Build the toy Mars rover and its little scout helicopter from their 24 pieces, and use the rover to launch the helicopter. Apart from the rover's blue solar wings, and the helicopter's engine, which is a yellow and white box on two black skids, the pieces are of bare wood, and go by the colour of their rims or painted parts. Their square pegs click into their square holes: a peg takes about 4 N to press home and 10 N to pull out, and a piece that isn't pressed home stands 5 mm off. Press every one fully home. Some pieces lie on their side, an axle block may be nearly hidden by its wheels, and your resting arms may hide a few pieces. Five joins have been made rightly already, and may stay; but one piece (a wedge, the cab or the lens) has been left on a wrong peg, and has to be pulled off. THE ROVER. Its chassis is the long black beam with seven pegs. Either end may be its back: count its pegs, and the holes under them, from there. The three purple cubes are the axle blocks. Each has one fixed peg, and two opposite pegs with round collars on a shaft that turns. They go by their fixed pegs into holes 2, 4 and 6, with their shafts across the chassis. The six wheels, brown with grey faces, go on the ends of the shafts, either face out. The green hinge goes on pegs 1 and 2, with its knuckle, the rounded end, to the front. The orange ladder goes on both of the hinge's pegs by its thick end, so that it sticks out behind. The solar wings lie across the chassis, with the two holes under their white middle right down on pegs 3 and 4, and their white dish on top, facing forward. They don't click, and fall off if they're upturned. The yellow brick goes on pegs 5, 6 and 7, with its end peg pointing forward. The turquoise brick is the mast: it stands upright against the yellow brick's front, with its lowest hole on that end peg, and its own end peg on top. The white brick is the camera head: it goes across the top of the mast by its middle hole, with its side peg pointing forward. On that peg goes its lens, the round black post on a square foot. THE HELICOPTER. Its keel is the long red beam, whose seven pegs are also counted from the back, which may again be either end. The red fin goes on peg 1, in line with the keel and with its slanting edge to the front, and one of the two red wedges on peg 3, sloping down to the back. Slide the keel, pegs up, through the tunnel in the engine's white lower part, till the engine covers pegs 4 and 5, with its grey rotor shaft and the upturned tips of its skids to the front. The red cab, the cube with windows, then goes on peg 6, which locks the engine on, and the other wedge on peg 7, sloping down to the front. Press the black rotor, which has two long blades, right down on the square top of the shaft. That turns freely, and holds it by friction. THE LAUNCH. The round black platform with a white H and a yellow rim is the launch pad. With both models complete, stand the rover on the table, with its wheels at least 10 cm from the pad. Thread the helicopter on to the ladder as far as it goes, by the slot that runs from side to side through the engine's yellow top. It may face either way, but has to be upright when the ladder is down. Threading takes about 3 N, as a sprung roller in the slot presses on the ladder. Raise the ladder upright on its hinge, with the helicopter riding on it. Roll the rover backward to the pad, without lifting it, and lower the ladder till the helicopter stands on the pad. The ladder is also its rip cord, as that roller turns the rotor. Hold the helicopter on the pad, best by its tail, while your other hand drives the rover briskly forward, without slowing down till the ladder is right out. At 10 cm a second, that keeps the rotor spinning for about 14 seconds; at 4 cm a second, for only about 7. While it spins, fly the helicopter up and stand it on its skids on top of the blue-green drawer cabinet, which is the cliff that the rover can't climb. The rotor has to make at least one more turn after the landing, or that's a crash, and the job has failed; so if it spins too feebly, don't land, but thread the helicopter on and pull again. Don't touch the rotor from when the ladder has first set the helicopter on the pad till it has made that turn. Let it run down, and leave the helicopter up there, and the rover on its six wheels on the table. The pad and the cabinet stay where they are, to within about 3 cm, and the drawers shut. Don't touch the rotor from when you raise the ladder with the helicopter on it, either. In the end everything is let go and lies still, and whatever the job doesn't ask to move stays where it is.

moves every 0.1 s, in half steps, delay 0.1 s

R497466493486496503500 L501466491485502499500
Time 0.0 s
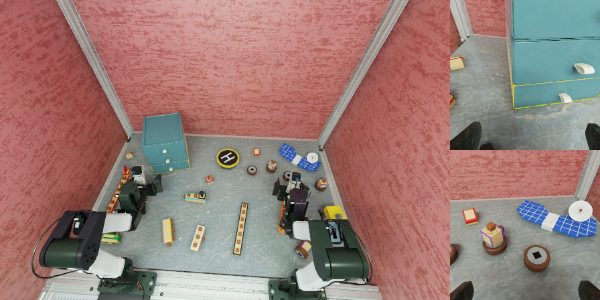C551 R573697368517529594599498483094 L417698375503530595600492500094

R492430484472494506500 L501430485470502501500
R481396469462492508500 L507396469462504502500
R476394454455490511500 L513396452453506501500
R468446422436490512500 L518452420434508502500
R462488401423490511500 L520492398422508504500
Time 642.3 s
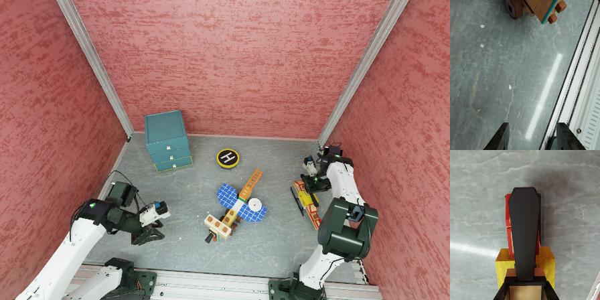C551 R593697356496598517599501516030 L447684307560580502533478408044

R498516488494502500490
R496530480487502501490
R496534478486500501490
R494538474482500503490
R495538472480500504490
R494540472480500504490
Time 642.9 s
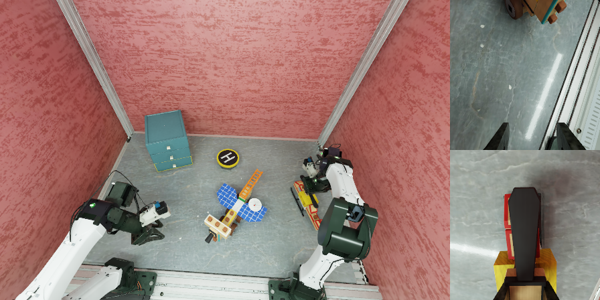C551 R593699356496599517599501516030 L447684307560580502533478408044

R494538472480500504490
R494538472480500504490
R498522484487500501490
R500506494496500500490
R500508494
R500508494
R498510490494500500490
R498508490494500500490
R498508490494500500490
R498510490494500500490
R498510490494500500490
R499508492494500500490
R499508492
R498508494
R498508494
R498508494
R498508494
R499506496
R499506496
R499506496
R499506496
R500506496
R500506496
R499502498498500501515
R498498501500500500515
R498498501500500500513
R503486514510500498500
R506474526518498495500
R507474529518498495500
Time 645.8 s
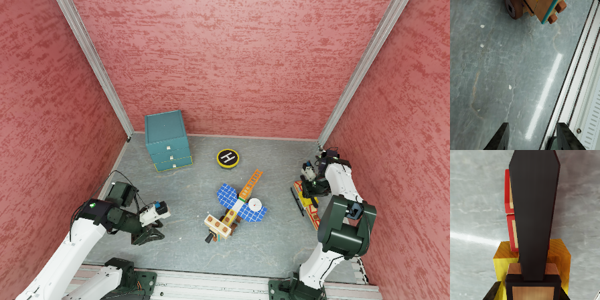C551 R592702351495600508599504515044 L447684307560580502533478408044

R505472530520498496500
R508472531520498496500
R505472530518498497500
R504474526516498496500
R502474521514498497500
R502476516512500498500
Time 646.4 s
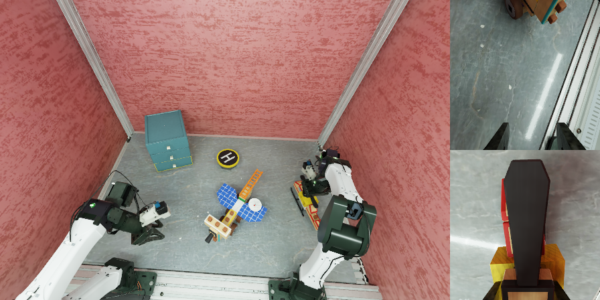C551 R593702353496599511599502515044 L447684307560580502533478408044

R500482511508500499500
R498490507
R499498503
hold
hold
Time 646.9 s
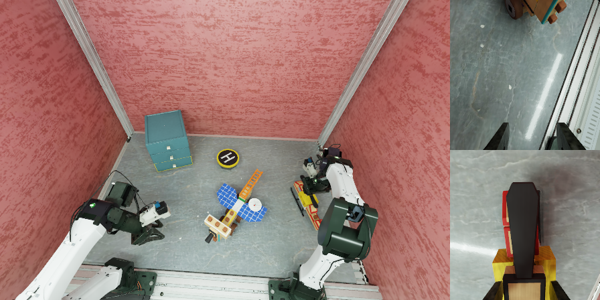C551 R593699355497599516599501515044 L447684307560580502533478408044

hold
R499482498498500501506 L508486503502514495505
R500462496498500501506 L517474504507530491505
R501446491 L539460511511544485500
R498444484 L556454517514550482500
R498452462508498505500 L574454519515552479500
R503456447523496508500 L583454521517552476500
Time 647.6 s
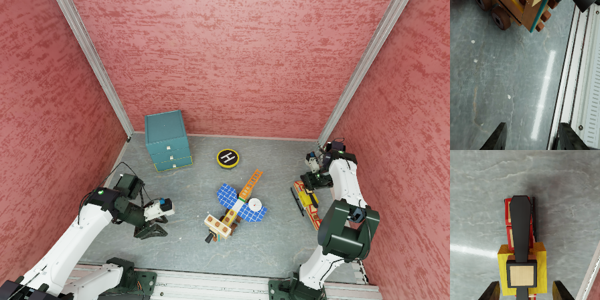C551 R593690357497598519599500515049 L451681309562578491514477404049

R504472449522496507500 L564462520515538479500
R509494447526494507500 L563466523514534480500
R511518444531490507500 L567466523514534480500
R510530443527490509500 L566466521512534482500
R515528445531492507500 L564470520512532482500
